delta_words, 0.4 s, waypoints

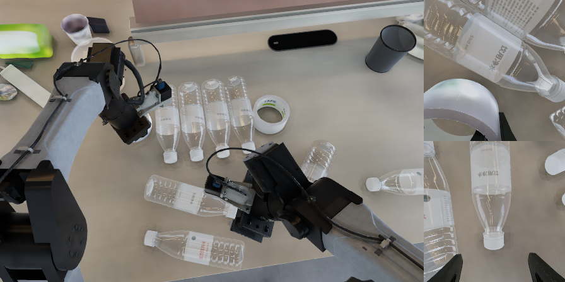R 57 622 125, -41 90 14, 31 -1 95, 74. L -167 637 307, 19 98 9, 62 -4 -78, 13. Camera 700, 0 91 40, 100 0 0

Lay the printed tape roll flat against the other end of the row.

R left 6 down 53 tipnear 1 ccw 2 tipright 1 close 1 L right 8 down 35 near 2 tipnear 2 ccw 1 tipleft 1 close 13
